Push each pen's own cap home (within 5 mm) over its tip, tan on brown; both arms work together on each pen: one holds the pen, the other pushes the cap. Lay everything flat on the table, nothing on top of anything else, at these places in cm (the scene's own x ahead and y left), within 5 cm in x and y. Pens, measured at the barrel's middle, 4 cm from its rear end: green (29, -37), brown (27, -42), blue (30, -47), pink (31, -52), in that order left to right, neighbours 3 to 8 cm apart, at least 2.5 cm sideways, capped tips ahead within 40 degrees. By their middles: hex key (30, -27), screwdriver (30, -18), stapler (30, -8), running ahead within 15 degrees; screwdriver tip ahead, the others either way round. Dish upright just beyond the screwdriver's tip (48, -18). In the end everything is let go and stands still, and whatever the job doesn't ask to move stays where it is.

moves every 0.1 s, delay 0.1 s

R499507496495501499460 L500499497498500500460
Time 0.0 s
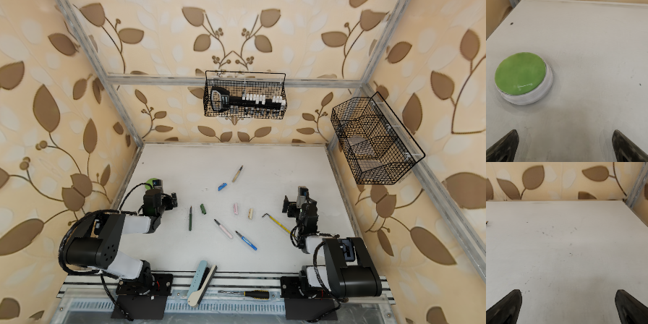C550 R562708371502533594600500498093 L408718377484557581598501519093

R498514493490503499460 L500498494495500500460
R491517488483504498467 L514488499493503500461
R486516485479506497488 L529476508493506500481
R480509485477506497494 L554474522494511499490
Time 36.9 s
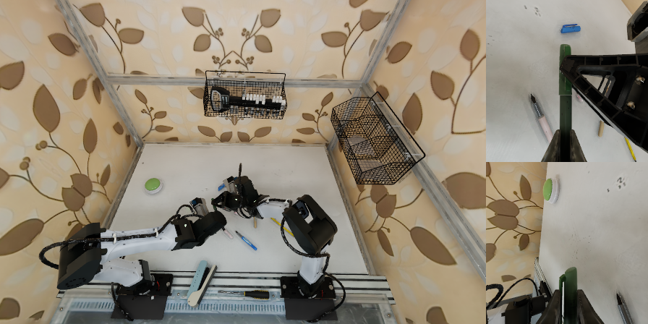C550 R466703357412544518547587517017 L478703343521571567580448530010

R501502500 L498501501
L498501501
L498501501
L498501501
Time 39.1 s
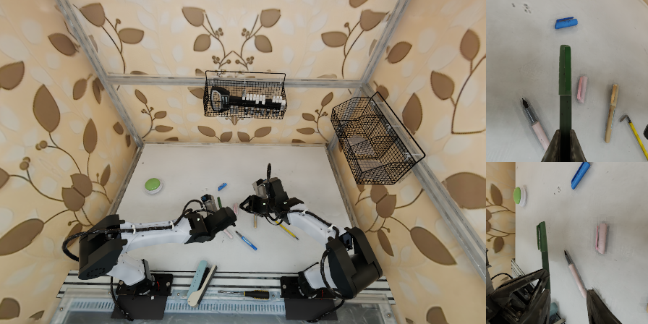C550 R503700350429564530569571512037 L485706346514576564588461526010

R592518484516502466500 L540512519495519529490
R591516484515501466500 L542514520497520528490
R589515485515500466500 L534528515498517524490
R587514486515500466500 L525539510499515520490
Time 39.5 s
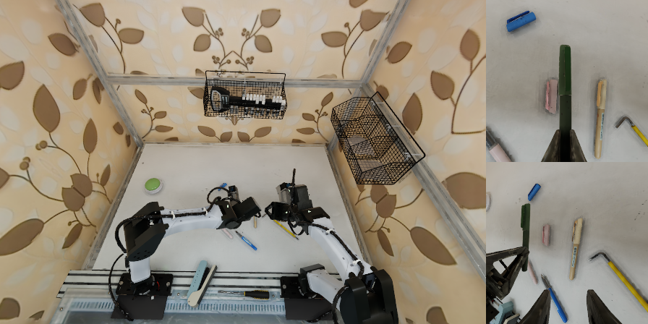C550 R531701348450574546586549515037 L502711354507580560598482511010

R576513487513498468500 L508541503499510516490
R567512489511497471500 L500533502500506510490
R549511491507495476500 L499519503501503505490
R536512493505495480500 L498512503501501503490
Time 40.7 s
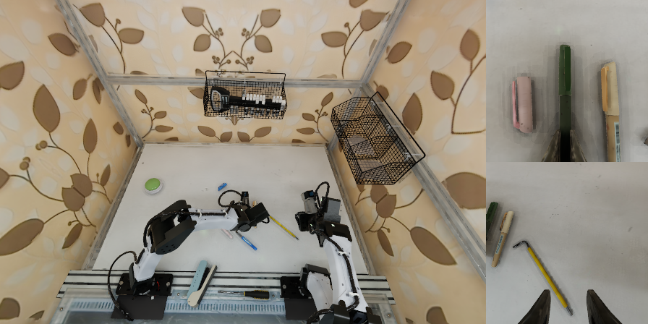C550 R561704344478577559597512520037 L506727355502582557600497501010

R503501501 L496502501
R501500502 L497501500
L498500500
hold
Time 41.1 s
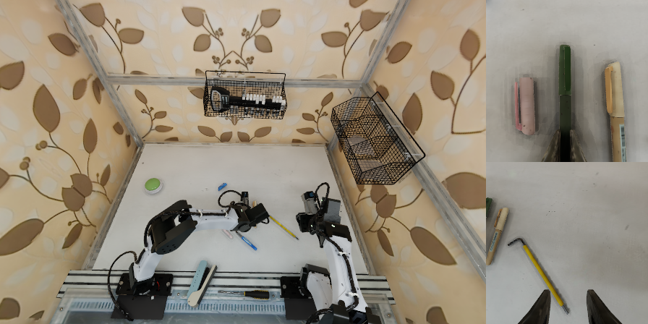C550 R562704343480578559597510520037 L506727355501582558600499501010

hold
hold
hold
hold
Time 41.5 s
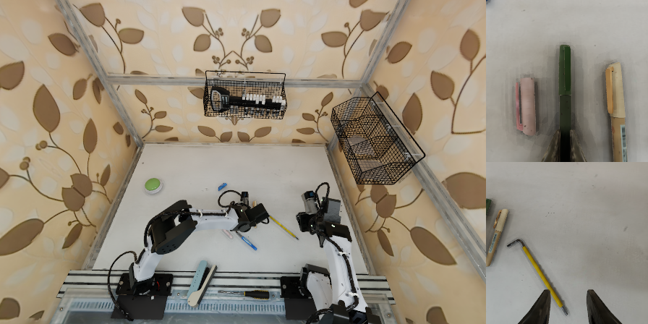C550 R562704344480577560597510520037 L505727355500581558600499501010

hold
L499500499499500501524
L499500499499500501524
L500499500499500500519
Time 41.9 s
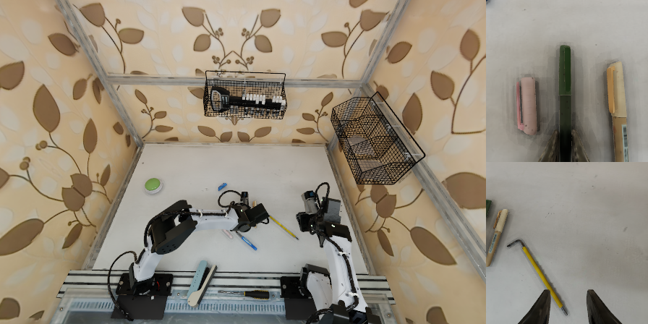C550 R562704344480577560597510520037 L505727355500582558600500501023

L501498500
L498489499499500501500
L495481498498500502500
L487477502493496500500
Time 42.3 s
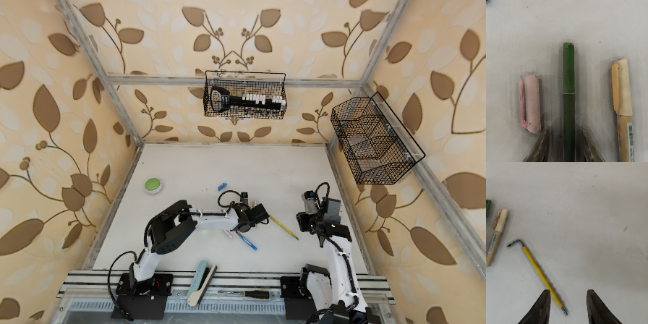C550 R562704344480577560597510520037 L504728354498582557600502501033

L481474508490493496500
L480476511490492494500
L482478513492491492500
L494480506496494492500
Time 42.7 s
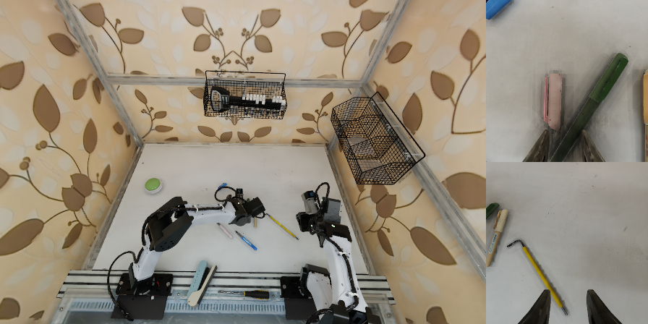C550 R562704344480577560598510520037 L496726357491586550600506506033

L503483500498497492500
L508483497499499493500
L509483497499500493500
L508482498499500493500
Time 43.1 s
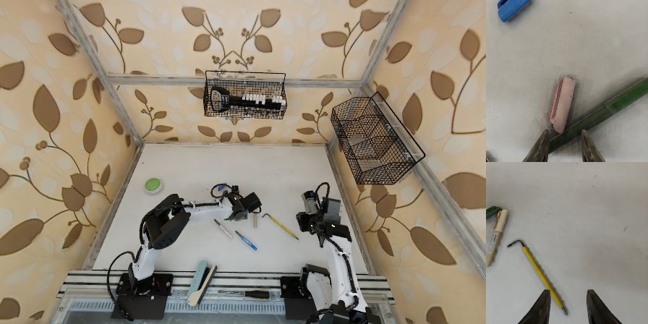C550 R562704344480577560598510520037 L493726359490588547599506510033

L509482498500500493500
L508483500500499493500
L507488500501499495500
L504495500
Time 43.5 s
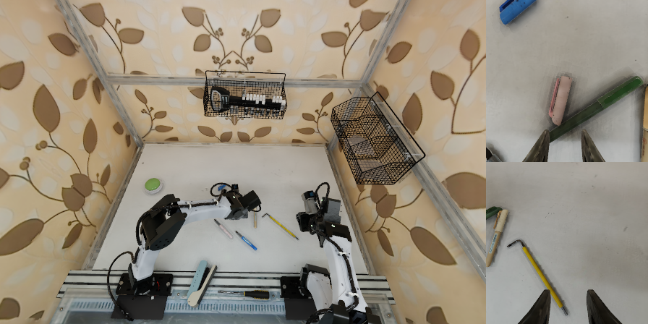C550 R562704344480577560598510520037 L495722358494588547599501510033

hold
L500502499
L500502500
L500502500
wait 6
L498500508501512498500
L497498515503524496500
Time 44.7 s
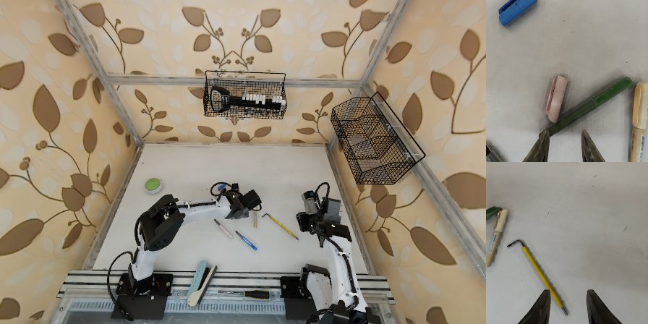C550 R562704344480577560598510520037 L496721358496588547600499510033

L493510517502524498500
L493517522502519499500
L501518518502513499500
L502520510501509500500
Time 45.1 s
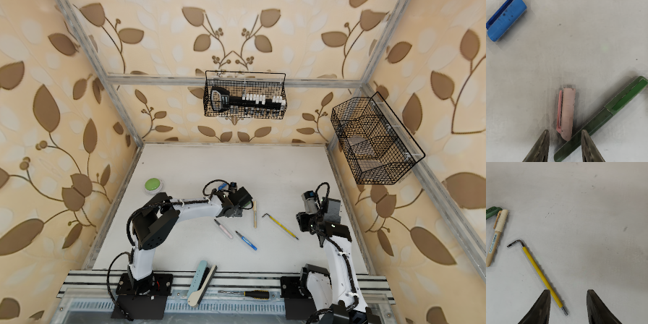C550 R562704344480577560598510520037 L492724362504588547600499493033

L502517505500506501500
L501516502499504501500
L499515500498503502500
L499514500499502501500
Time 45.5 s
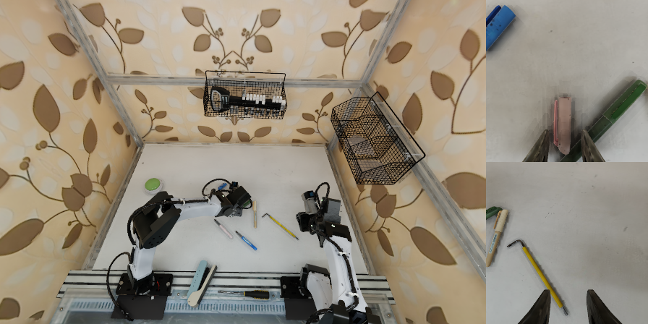C550 R562704344480577560598510520037 L493725363507588548599499488033

L498514500
L498513500
L498512500
L498508500
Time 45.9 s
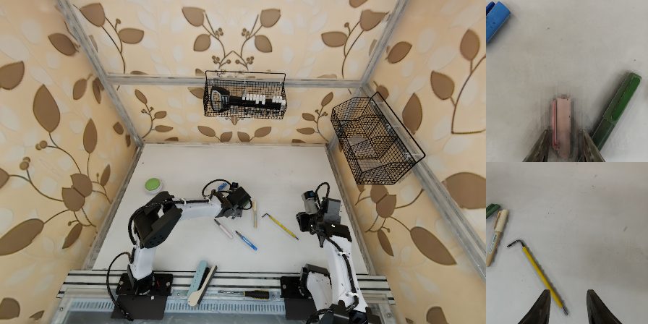C550 R562704344480577560598510520037 L493727363507588547599499487033

L499503501
L498503500
L498503500
L497503499
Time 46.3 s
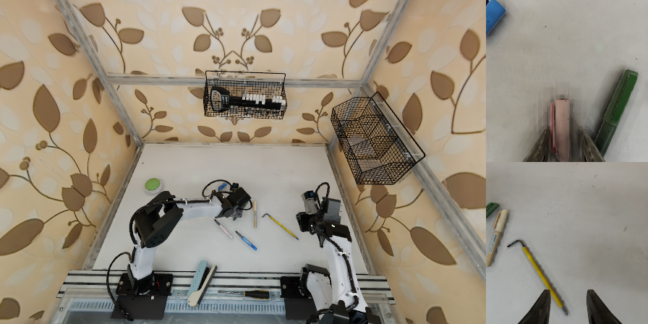C550 R562704344480577560597510520037 L493728363508588548599499486033

L497503499
L497503499
L497503499
L497503499
L498503499
L498503499
L498503499499500501467
L497503499499500501467
R495501499500499498500 L499503498498500501484
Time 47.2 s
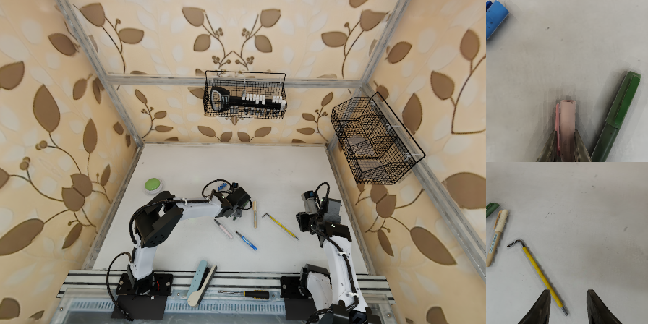C550 R562704344480577560597510520037 L493728364507587548599499486016

R490502498500499497500 L499503497498500501484
R476503498501496496500 L497493495497501502484
R467502498502495494500 L493483492496500504490
R457500499503494494500 L492462491496503501490
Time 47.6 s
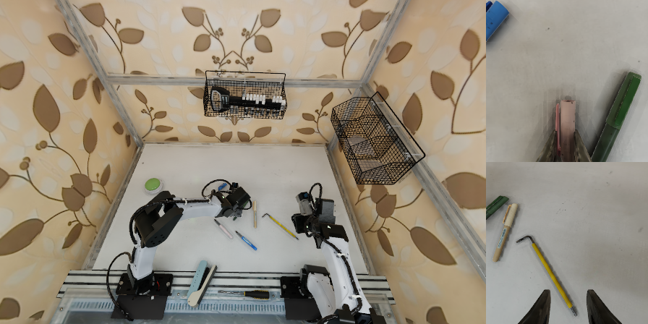C550 R555705342476578557596509527037 L493728364507588547599499486017

R454500501504495495500 L491441491498506497490
R450499502505495496500 L483435488500513490490
R445499503506495498500 L478432487503519483490
R435500502505494499500 L464448480501524483490
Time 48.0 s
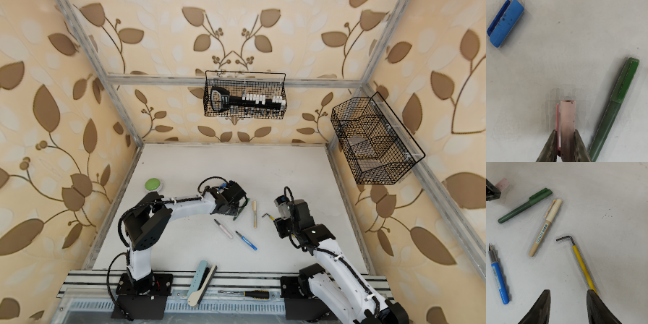C550 R535706339468579553589506545037 L486720360510591541598498481017

R427499502505492499500 L460462478501528483490
R422495503506491500500 L462470480502528485490
R417487506508491503500 L464471483504528487490
R416485508509491505500 L477470492508524489490
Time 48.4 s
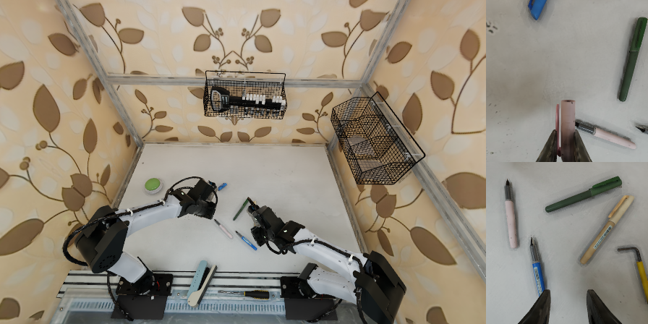C550 R511714332464584541578504562037 L467714352527591531592484464017

R417487507509490505500 L484472497509520493490
R436500509508494504500 L496477498508515495490
R455510510508497504500 L503481499507511496490
R479514510507501502500 L506482499506507497490
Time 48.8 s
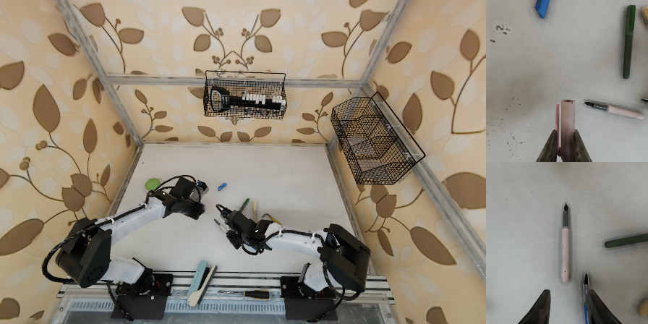C550 R487718329458583536568503573037 L460711350537589528585481450017

R491513509506502501500 L506481501506504497490
R497506508505502501500 L505481503506503497490
R499502508505503501500 L505480503506502496490
R498497508505503501500 L505482503506502497490
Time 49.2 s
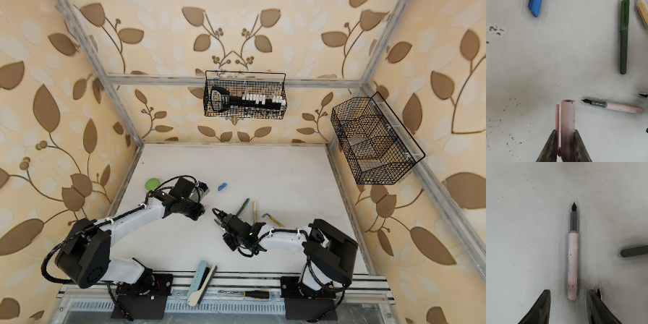C550 R486722330457583536568503574037 L460710350538588528583481448017

R498497508505503500500 L504487503504501498490
R499497508504503500500 L503493503
R500498507504502500500 L502497503
R499497506503502500500 L502497503
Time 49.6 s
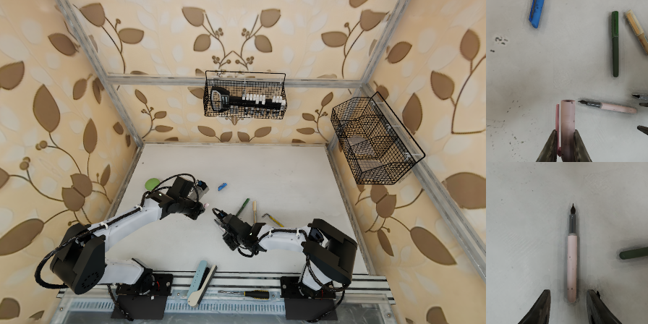C550 R485722331457582538568502573037 L460707350540586531582481447017

R499498504 L502498503
R500499502 L501499502
R499498501
R499498501
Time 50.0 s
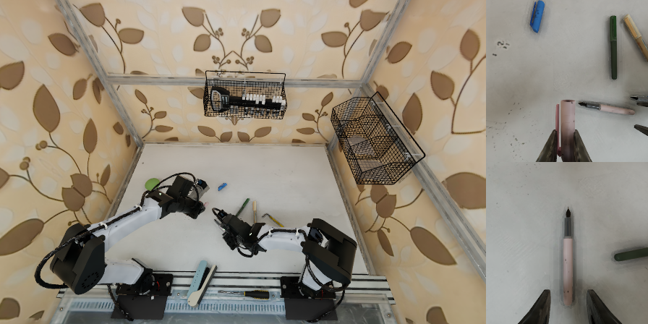C550 R485722332458581540569500572037 L461706351540586532582481446016

R499498500
R498498500
R498498500
R499498500
R499498500
R498498500
R499499500
hold
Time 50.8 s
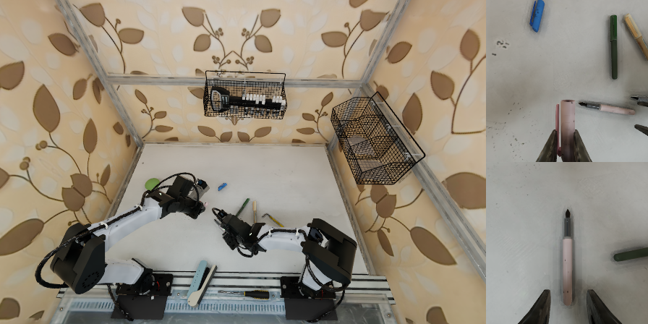C550 R485722332458581541569500572037 L461706351540586531582481447016

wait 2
R495504503501500501500
R490507506501500503500
R489515508
R489520509501500502500
R493518507501500501500
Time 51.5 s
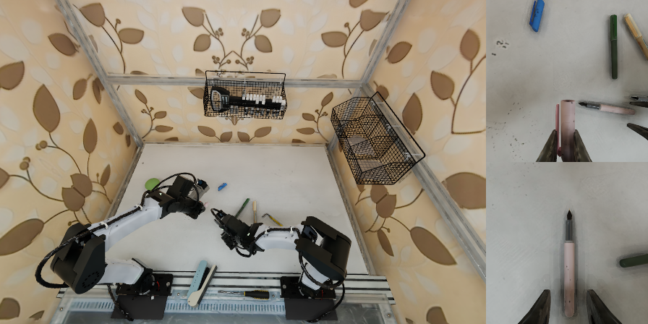C550 R483725333458581541569500572037 L461706351540586531582481446016

R496515504500500500500
R498507503
R500504503
R501504502
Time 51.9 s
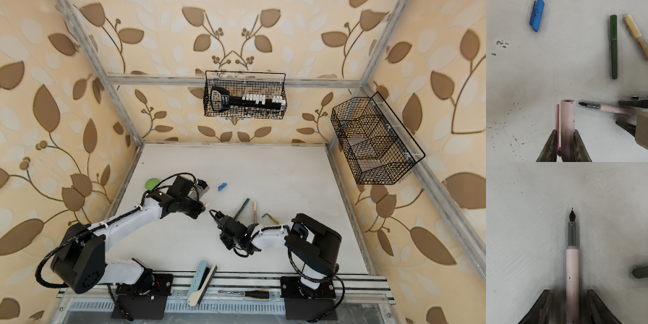C550 R482729334457581541569500572037 L461706351540586531582481446016

R502504501
R502504501
R502504501
R502504501
R503504500
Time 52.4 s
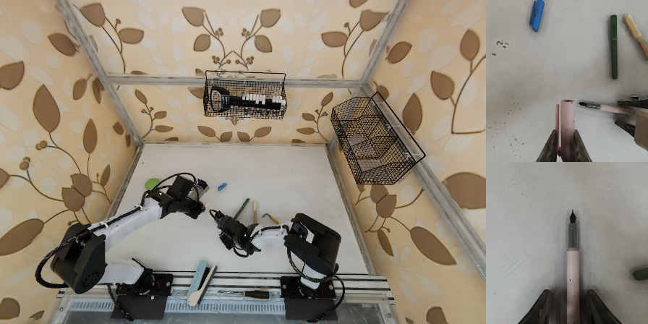C550 R481729334457580541569500572037 L461706351540586531582481446016

R503504500
R503504499
R503504499
R503504498
